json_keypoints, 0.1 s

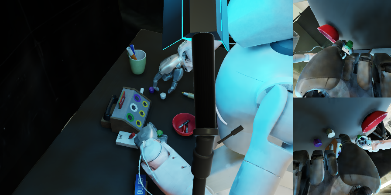R 408 -139 52, -4 50 -87, -100 -8 0, 41, tips -45 -75 199, -40 -124 198, -20 -80 96, 0 -81 91, 19 -87 80. L 348 89 44, -19 -62 -76, 95 -30 0, 24, tips -40 84 196, -40 118 197, -19 77 100, 2 78 95, 21 84 84. Camera 150 739 984, 25 -63 -73, -93 -36 0
{"right": {"points": [412.7, -199.1, 156.1, 438.5, -137.2, 52.0, 377.5, -141.8, 52.1], "thumb": [-45.1, -75.2, 199.5], "index": [-40.3, -123.6, 198.0], "middle": [-19.6, -80.3, 96.3], "ring": [0.3, -80.7, 91.0], "little": [18.6, -86.9, 80.2]}, "left": {"points": [371.0, 162.6, 135.4, 368.6, 82.2, 43.7, 327.0, 95.3, 43.7], "thumb": [-40.5, 84.0, 196.4], "index": [-39.9, 118.1, 197.3], "middle": [-19.4, 76.8, 99.8], "ring": [2.4, 77.9, 94.8], "little": [20.5, 83.7, 84.0]}}

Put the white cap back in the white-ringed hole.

{"right": {"points": [413.2, -198.1, 147.0, 440.3, -135.9, 43.1, 377.2, -140.7, 43.1], "thumb": [-44.8, -76.0, 199.3], "index": [-40.3, -123.5, 198.0]}, "left": {"points": [374.1, 160.8, 146.5, 377.6, 82.5, 54.4, 348.4, 90.7, 51.4], "thumb": [-40.6, 83.8, 196.4], "index": [-39.8, 117.9, 197.2], "ring": [2.4, 78.0, 94.7]}}
